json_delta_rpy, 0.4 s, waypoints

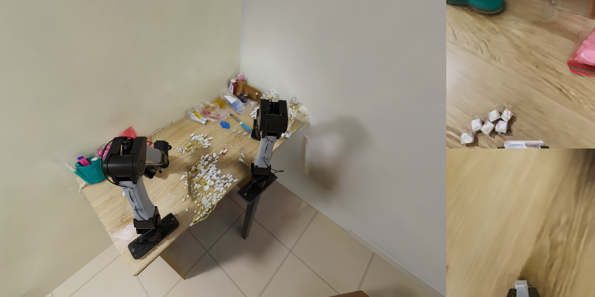R 251 -448 14, 30 -35 -88, -75 -66 1, 9. L 338 222 28, 54 55 -63, 73 -68 3, 24. Camera -354 126 829, 59 -31 -75, -47 -88 0

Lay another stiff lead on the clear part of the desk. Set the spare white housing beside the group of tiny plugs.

{"right": {"position": {"x": 0.1, "y": 0.1, "z": 0.0}, "rotation": {"roll": 0.1, "pitch": -0.1, "yaw": 0.1}, "grip": 0.03}, "left": {"position": {"x": -11.1, "y": 7.6, "z": -11.0}, "rotation": {"roll": 0.7, "pitch": 3.1, "yaw": -0.5}, "grip": 0.19}}
